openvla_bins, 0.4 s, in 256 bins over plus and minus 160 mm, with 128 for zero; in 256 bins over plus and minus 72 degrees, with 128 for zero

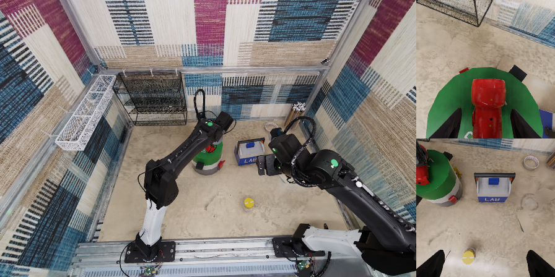R 228 81 668, -10 -2 99, 99 -14 10, 93. L -17 -4 871, -24 0 97, 91 -35 23, 58. Camera 882, -1 -63 -78

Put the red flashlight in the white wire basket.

128 128 128 128 128 128 255 128 128 129 128 127 128 96
